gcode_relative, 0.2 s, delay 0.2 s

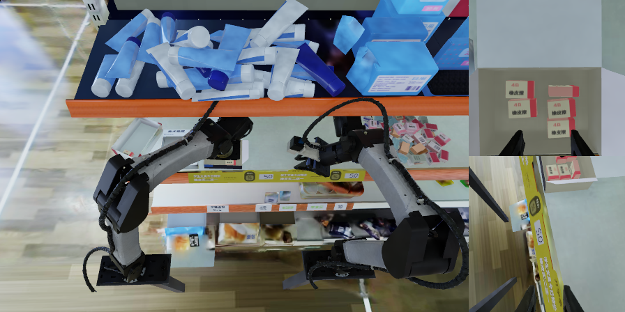R 268 -190 109, 20 60 -78, 98 -20 9, 27. L 338 33 65, 42 -5 -91, -5 -100 3, 43. Camera -111 25 824, 49 -3 -87, -3 -100 1

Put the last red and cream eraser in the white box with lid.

T1 G91 G1 X0.0 Y0.0 Z0.0 A0.0 B0.0 C0.0 S27.4
T2 G91 G1 X2.4 Y19.6 Z9.3 A0.0 B-2.8 C-1.2 S42.2
